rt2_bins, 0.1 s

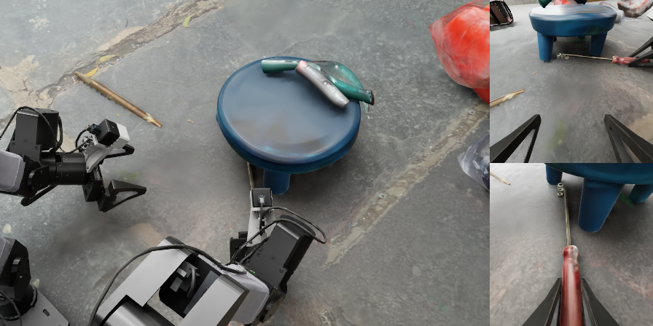R 351 -55 15, 55 53 -65, 69 -72 0, 26. L 289 198 48, 78 -43 -46, -48 -88 0, 92. Camera 13 -320 856, 43 38 -82, 66 -75 0

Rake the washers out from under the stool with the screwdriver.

0 126 129 128 129 128 133 255 128 128 128 128 128 128 0
